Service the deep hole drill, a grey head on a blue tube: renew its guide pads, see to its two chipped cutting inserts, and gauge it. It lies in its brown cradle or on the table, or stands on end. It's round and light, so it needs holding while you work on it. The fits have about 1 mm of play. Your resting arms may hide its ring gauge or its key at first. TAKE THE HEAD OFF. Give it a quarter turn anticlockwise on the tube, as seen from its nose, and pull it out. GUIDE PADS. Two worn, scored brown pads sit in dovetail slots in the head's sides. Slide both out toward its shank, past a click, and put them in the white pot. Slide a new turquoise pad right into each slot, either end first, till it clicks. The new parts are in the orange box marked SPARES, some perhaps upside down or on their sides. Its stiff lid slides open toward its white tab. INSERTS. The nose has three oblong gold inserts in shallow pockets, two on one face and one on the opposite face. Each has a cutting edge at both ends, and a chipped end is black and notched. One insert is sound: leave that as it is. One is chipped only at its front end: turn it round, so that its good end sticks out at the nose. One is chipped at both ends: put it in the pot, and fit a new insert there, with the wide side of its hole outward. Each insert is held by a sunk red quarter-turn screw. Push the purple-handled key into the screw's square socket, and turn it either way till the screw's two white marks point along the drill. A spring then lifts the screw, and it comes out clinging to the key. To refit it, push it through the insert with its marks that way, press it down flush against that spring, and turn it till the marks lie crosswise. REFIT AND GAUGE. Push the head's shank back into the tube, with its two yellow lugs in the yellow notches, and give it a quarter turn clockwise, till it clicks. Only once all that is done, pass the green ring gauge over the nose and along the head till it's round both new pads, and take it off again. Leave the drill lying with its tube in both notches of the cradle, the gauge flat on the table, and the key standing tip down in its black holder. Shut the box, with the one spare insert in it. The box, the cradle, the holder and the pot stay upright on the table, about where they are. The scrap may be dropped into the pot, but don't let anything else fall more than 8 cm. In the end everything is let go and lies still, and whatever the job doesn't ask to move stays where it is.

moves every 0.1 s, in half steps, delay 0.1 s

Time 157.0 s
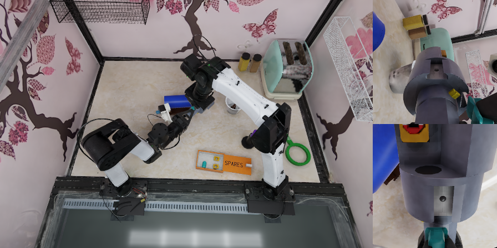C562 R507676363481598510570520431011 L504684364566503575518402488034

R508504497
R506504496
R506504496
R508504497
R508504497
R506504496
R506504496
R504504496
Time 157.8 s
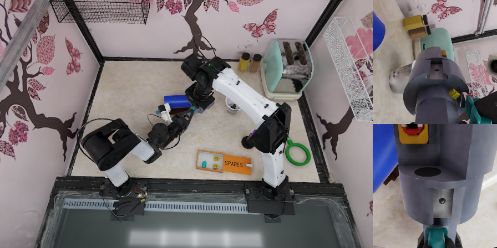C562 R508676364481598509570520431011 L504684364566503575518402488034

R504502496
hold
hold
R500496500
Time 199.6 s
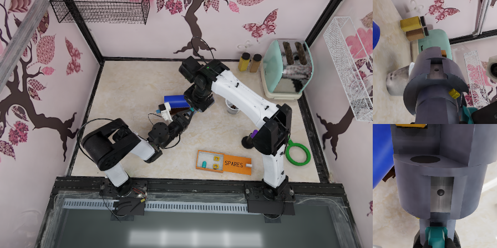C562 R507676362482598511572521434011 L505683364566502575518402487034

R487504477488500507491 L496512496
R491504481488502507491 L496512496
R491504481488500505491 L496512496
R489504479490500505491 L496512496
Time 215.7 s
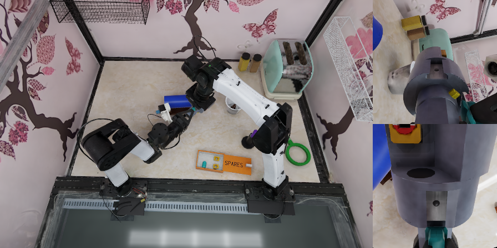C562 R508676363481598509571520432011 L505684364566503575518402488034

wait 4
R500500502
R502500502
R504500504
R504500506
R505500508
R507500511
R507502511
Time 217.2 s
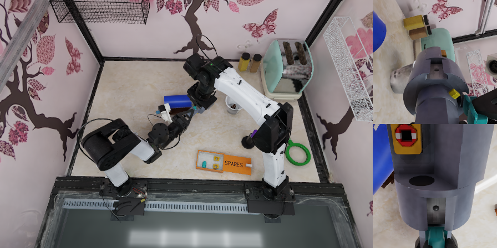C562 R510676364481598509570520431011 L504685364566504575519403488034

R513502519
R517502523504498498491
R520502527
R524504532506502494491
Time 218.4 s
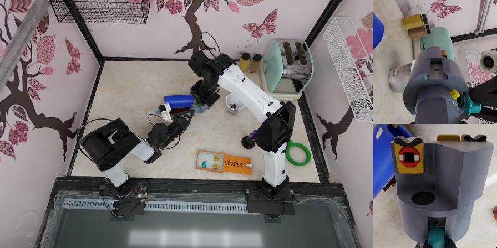C562 R512676366479597508570520432011 L505684363567503574519403488034

R531504542511504491491
R533504542511506489491
R533506542511506489491
R533506540509506489491
R533506540509506489491
R533506540509506489491
R533506542511504489491
R533504542511506489491
R533504542511506489491
R533506542511506489491
R535506542511506489491
R535506544511506489491
R539506547511506487491
R543506549513508487491
R545506553513508485491
R548506557515510485491
R552506560515510483491
R554506564517512483491
R556504564517512483491
R556504564517512483491
R556504564517512483491
R556504564517512481491
R556506564517512481491
R554506564517512481491
R554504564517512481491
R556504564517512481491
R554506564517512481491
R554506564517512481491 L498504498
R554506564517512481491 L498504498
R554506564517512481491 L498504500
R548512555515510481491 L498504500
R543518547513508481491 L498504500
R541518543513508481491 L498504498
R537516541513506481491 L498504500
R534516536511506481491 L498504500
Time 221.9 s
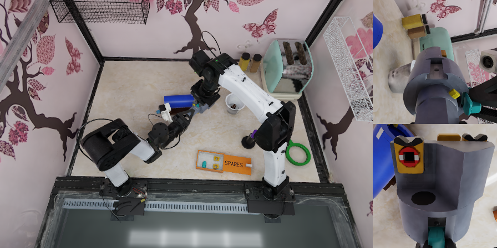C562 R512676367478597507570521432011 L505684364567503574519402488034

R530514532511506483491
R526514528511506483491
R525514524511506483491
R521514519509504485491
R517514515507504484491
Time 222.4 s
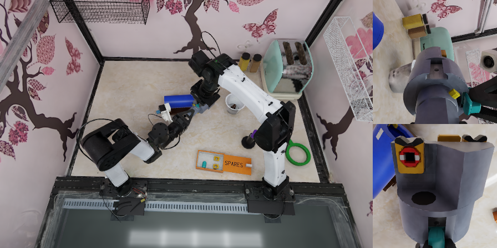C562 R512676367479598508571520432011 L505684363567504574519403488034

R513512511507504486491
R510510507505504488491
R506510504505504490491
R502510500503502492491
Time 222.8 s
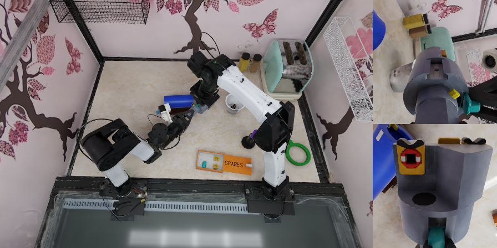C562 R512677367481598509571520432011 L505685363567504574519403488034

R500510498503502492491
R498508494502500494491
R495508492
R491506487498500496491
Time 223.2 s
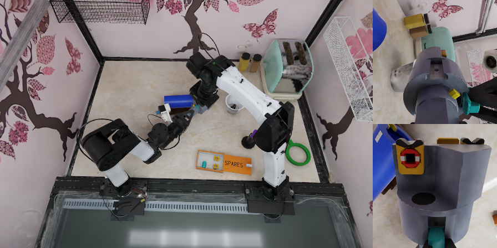C562 R512677366482598510571520432011 L504685363567504574519403488034

R487504485 L502496500
R485504483498498498491 L502496500
R485504483 L502494502
R487504483496498500491 L502494502
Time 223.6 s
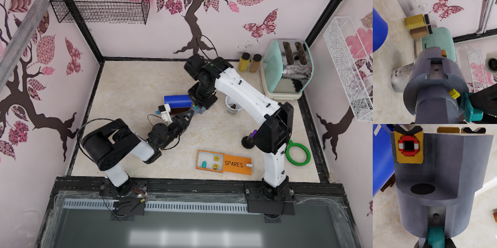C562 R510677365483598510571520432011 L504685363566504575519403489034

R487504483 L502494500
R489504483
R491504485
R491504487
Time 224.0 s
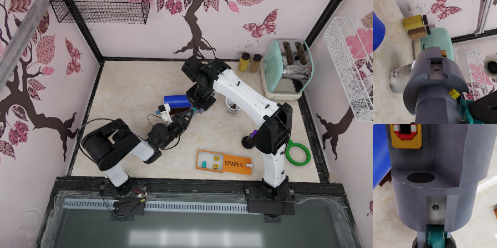C562 R509677363482598509572519433011 L504684363566503575519402488034

R489498491498498502491
R486492493500496502491
R488492493
R490492495
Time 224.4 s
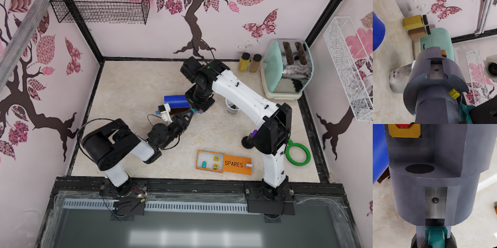C562 R508677362482598508572519433011 L504684363566503575519402488034

R496492502502500502491
R501492508502502502491
R505492512502504502491
R507494514
R505494512
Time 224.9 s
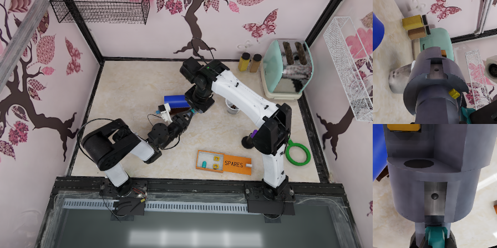C562 R507677361482598508572519433011 L504684363566503575518402488034

R503494512
R499492508
R500492506
R498492506
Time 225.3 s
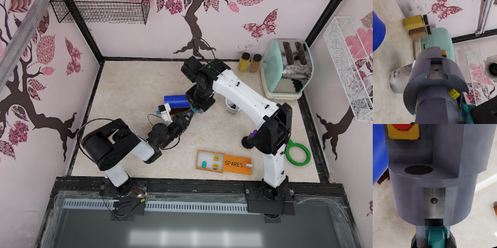C562 R508677362482598508571519433011 L504685364566504575519403488034

R498492506
R498492506
R500496506
hold
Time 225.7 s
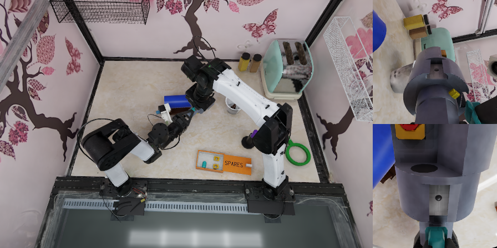C562 R508676363481598509571520433011 L504685364566504575519403488034

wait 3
R500504500500502498491
hold
R502504500
R502506500500504494491
R496506494500502494491
R491506489502500494491
R487510487500498494491
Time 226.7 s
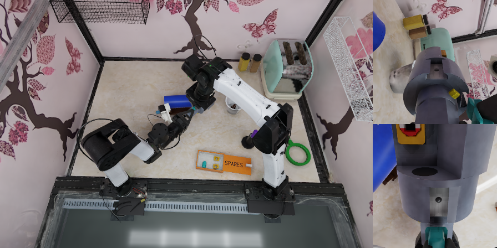C562 R508675363481598510570520432011 L504685364566504575519403488034

R489510489
R494510494
R504510504
R509512509500504496491
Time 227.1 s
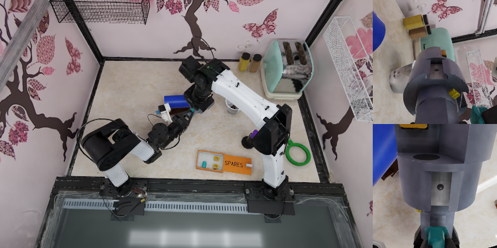C562 R507675361482598510572520433011 L505685363566504575519403488034

R511512513500506496491
R513512515500506496491
R513512513500506496491
R509512511
R506512506
R504512504
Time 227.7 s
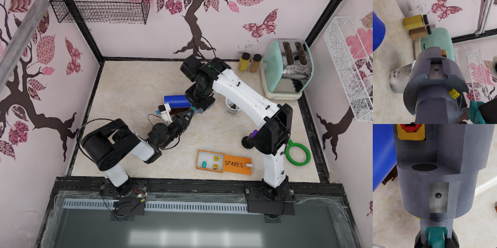C562 R508675362483598511571520432011 L505685363566504575519403488034

R504512504
R504512504
R504512502
R504512502
R504512500
R502510500
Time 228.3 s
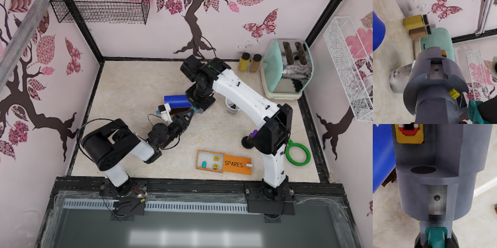C562 R509676363484598511570520431011 L505685363566504575519403488034

R500508500
R500506500
hold
hold
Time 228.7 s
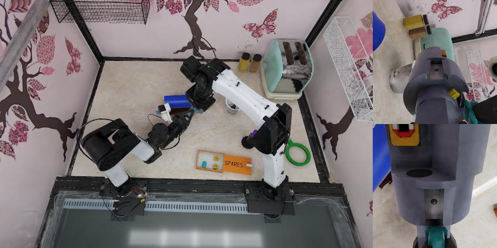C562 R509676363484598511570519431011 L505685363566504575519403488034

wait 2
R498500502
hold
R498498502
R498494504502500502491
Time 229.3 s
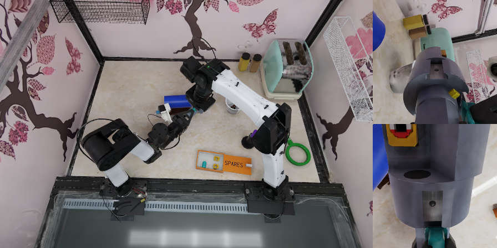C562 R509677363485598510570518431011 L505685363566504575519403488034

R498492504
R496492504
R496492504
R496492504
R496492504
R496492504
R496492504
R498492502
R498496500
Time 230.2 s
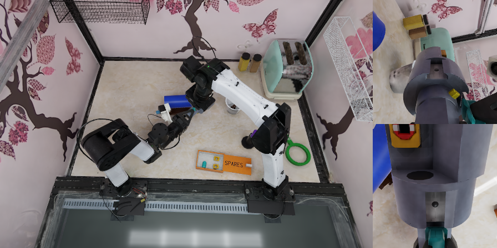C562 R509677363484598511570519431011 L505685363566504575519403488034

hold
hold
R500498500500500502507
R502498502
R504498504
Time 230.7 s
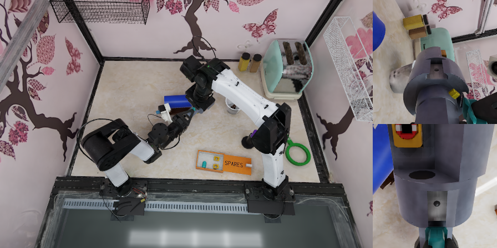C562 R509677363484598511570519431011 L505685363566504575519403488034

R504498504
R504498504
R504498502
R506500504
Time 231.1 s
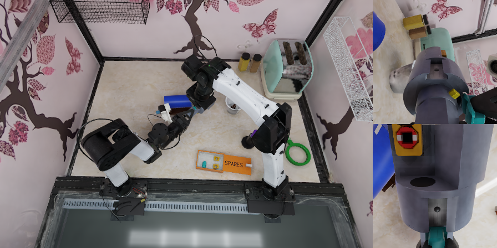C562 R510676364484598511569519430011 L505685363566504575519403488034

R506500504
R509500509
R511500511
R511500511502496498500
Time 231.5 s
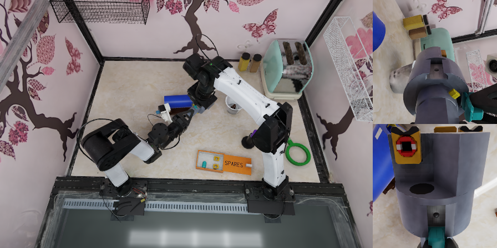C562 R511676366484598511568519430011 L504685364566504575519403488034

R509500511
R511500513502498498500
R515500517504500496500
R519500521506500496500
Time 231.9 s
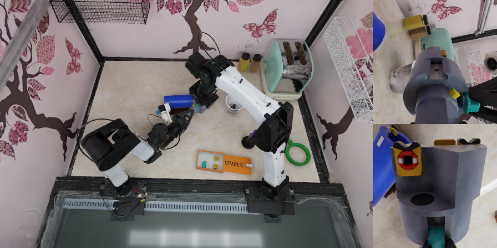C562 R512676367484598512568519430011 L504684364566504575519403488034

R524500526506502494500
R522500526506502494500
R526500530509504493500
R528500532509504493500
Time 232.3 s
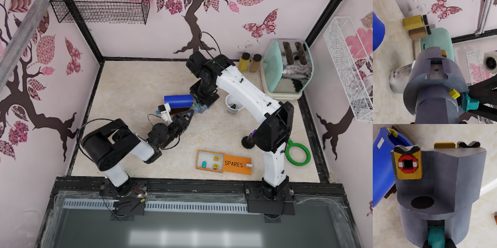C562 R513676368484598511568520430011 L504684364566504575519403488034

R528500532511502491500
R526500530511502491500
R524500528509502493500
R524500528509502493500
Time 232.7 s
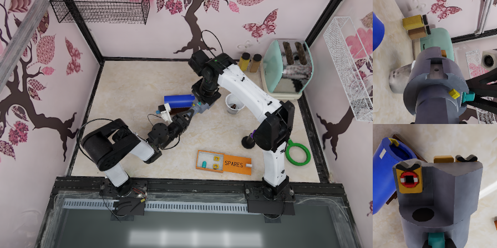C562 R515676369485598513568520429011 L505684364566503575519403488034

R524500530509502493500
R526500530509502493500
R526500530509504493500
R526500530511504493500
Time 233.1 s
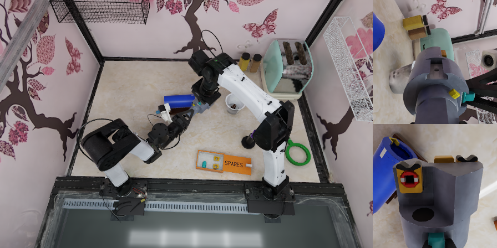C562 R515676370484598512568520430011 L504684364566503575519403488034

R526500530511504491500
R526500530511504491500
R526500530511504491500
R526500530509504493500
R524500528509506493500
R524500528509506493500
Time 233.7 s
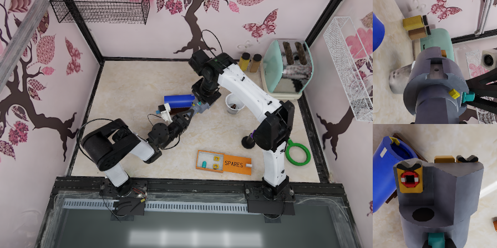C562 R515676370484598512569520430011 L504684364566503575519403488034

R524500526509506493500
R524500528509506491500
R524500526509506491514
R524500526509506493512
R521500519508506495507
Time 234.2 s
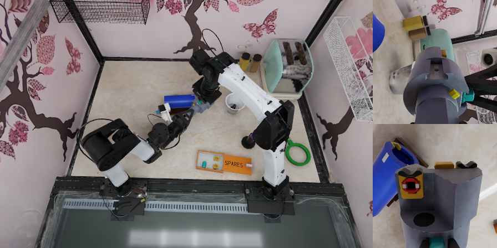C562 R517676373487598515568520429019 L504684364566503575519403488034

R492502493
R476504474496492504500
R476504472492492503500
R476504470492492505500
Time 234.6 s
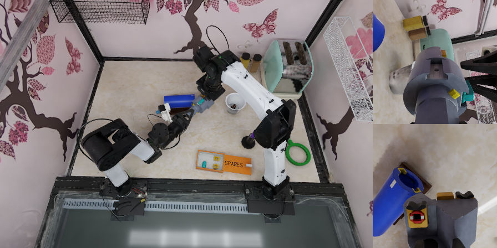C562 R520676376490597520566521428023 L504684364566503575519403488034

R476500470492492505500
R478500472491492507500
R480500471489492507500
R484500473488494507500
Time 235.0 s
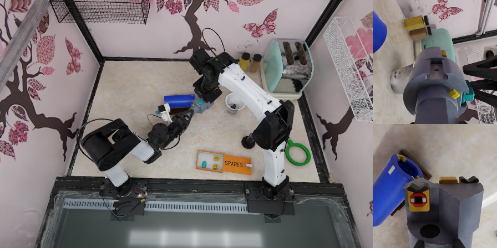C562 R516677373488598518569521430023 L504685364566504575519403488034

R486500473488494507500
R486498473489494507500
R486496475489494507500
R493486480492496505500
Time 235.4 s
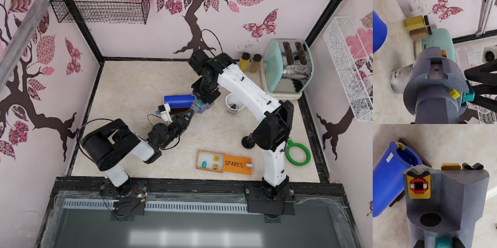C562 R514677371484598515569521431023 L504685364566504575519403488034

R499478484494498504500
R505464488
R511454493
R513462491
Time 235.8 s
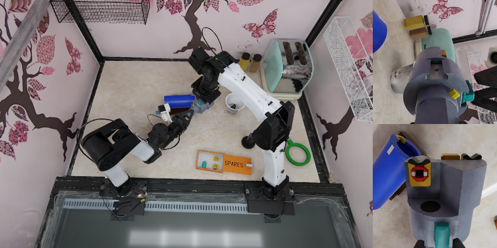C562 R514673370483598514570522432023 L504685364566504575519403488034

R513474491494500500500
R511494491492502497500
R510502495492502497500
R508506497492502499500
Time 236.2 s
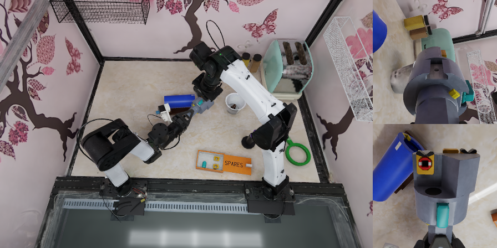C562 R515668369482597514570523433023 L504685364566504575519403488034

R506504500494502500500
R504504500
hold
hold
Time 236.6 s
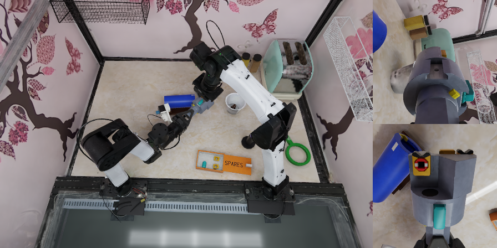C562 R515668369483598513570521432023 L504685364566504575519403488034

hold
hold
hold
hold
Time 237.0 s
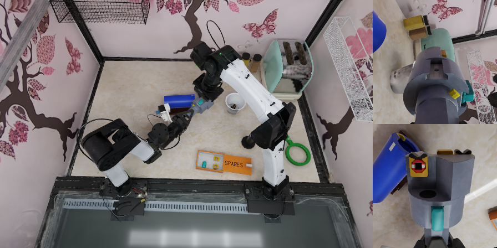C562 R515669369483598512570520431023 L504685364566504575519403488034

R500496494500498500504
R503492490
R505496460498490496500
R504500432499482492500
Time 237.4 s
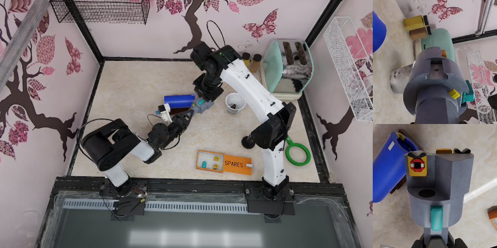C562 R516669368483598511570520431026 L504685364566504575519403488034

R508510410499476492500
R502504406502474494500
R502504414506474496500
R499498450510482499500
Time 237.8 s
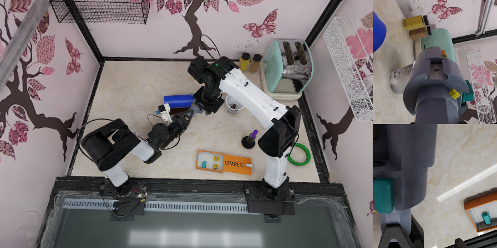C562 R517674354489599502578510438026 L504685364566504575519403488034

R501510452508482499500
R501520448508480497500
R504528432506478494500
R501512448508482499500
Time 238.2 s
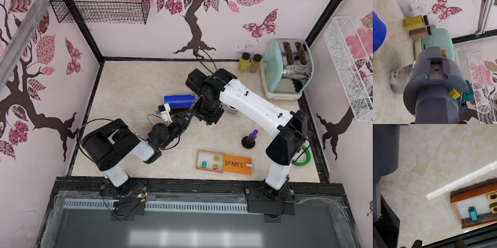C562 R517678344492600500584507446026 L504685364566504575519403488034

R501514454510484499500
R503524452510482499500
R508538438506480496500
R503524452506484498500
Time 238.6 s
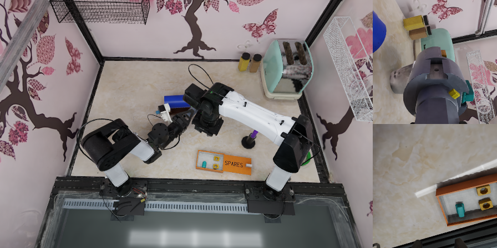C562 R518684335495600498589504454026 L504685364566504575519403488034

R501524458508484501500
R499530456508484501500
R504542440506480496500
R501528456506486498500
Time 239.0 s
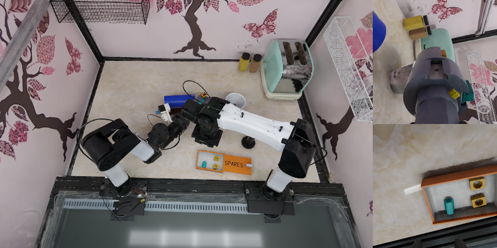C562 R518691326498600497593500463026 L504685364566504575519403488034

R500526464508488501500
R502522472508492503500
R506526468508492501500
R502522470506492500500
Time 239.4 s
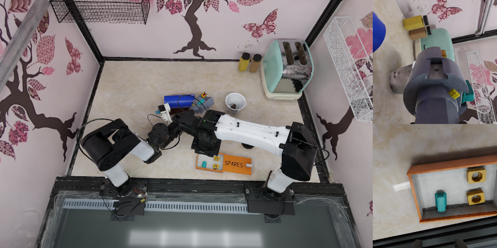C562 R518697319501600496595498470026 L504685364566504575519403488034

R502518476508494503500
R503508486508498503500
R505504486508498505500
R503498488508498507500
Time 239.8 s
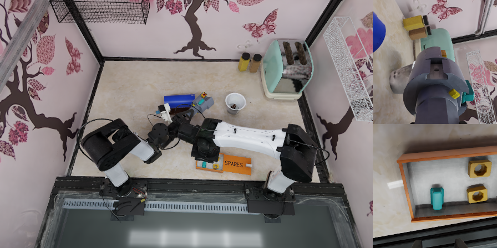C562 R518701314502600496597497474026 L504685364566504575519403488034

R503498484508496507500
R503496486508498505500
R505496492508500505500
R506494496508502503500
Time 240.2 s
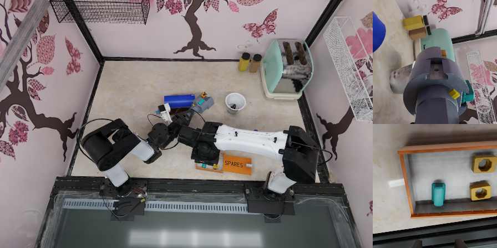C562 R517702312501600497597499477026 L504684364566504575519403488034

R510500499506502500500
R510504499504502498500
R510508499504502496500
R510508499
R510506499
R512506499
R512508499
R512506499
R512506499
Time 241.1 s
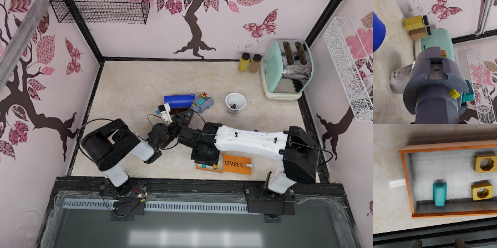C562 R517702312500600497597499476026 L504684364566504575519403488034

R508504499
R504500498
hold
hold
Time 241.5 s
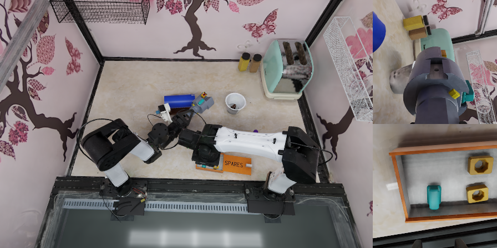C562 R519703312503600498597497476026 L504684364566504575519403488034

R500496500
R498496500
R498496500
hold
hold
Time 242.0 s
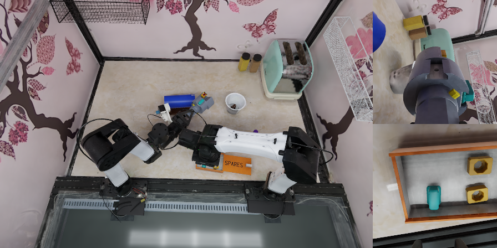C562 R519703312502600499597498476026 L504684364566504575519403488034

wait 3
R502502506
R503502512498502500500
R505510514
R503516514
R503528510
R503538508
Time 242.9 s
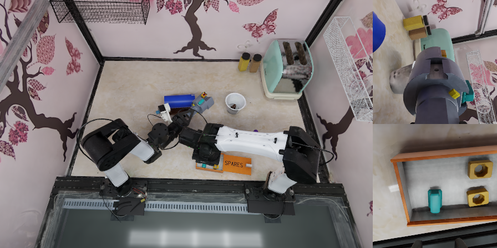C562 R519703313501600499597499474026 L504684364566504575519403488034

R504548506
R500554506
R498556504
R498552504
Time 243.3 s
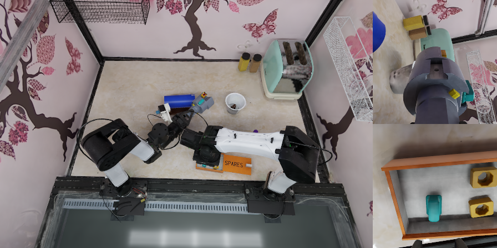C562 R519709314501600499597499474026 L504684364566504575519403488034

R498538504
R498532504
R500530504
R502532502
